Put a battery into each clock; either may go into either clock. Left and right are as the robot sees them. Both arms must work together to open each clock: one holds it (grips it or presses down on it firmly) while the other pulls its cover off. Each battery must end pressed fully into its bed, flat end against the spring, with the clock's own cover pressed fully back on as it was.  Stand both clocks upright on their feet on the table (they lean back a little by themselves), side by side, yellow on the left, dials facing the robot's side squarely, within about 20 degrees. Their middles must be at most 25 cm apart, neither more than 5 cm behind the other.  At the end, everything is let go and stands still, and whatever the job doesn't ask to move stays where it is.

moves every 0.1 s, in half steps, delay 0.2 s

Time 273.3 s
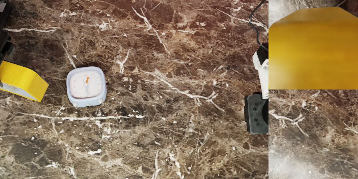C572 R559651290495595532599501512011 L435650304504599491530507595040

L479550503487492515490
L480546502487492515490
L480546499487492515490
L480546499487492515490
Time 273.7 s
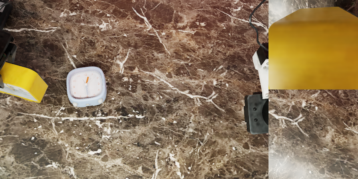C572 R559651290495595532599501512011 L435653305502599487528512595040

L481544497488494514490
L481538497490496512490
L481532497492496512490
L483528496492496512490
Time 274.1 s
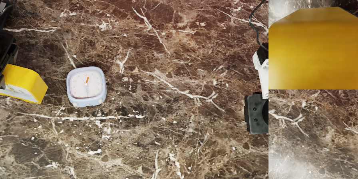C572 R559651290495595532599501512011 L434656305500599485525515596040

L484528497492496512490
L485528496492498509490
L485528496492498509490
L485528496492498509490
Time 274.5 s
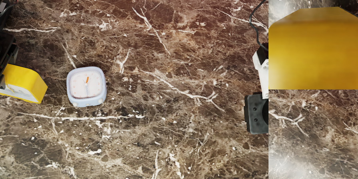C572 R559651290495595532599501512011 L434656305499599485525515596040

L484528494492498509490
L484528494492498509490
L484526494492498509490
L485526496492498509490
L485526496492498509490
L485526496492498509490
L485526496492498509490
L485526496492498509490
L487522497492498509490
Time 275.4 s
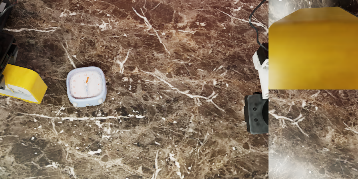C572 R559651290495595532599501512011 L433657305499599484524516596040

L491514498496500507490
L494506500
hold
hold
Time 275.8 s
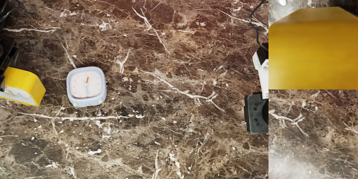C572 R559651290495595532599501512011 L432659305496598482523519595040

hold
hold
hold
hold
hold
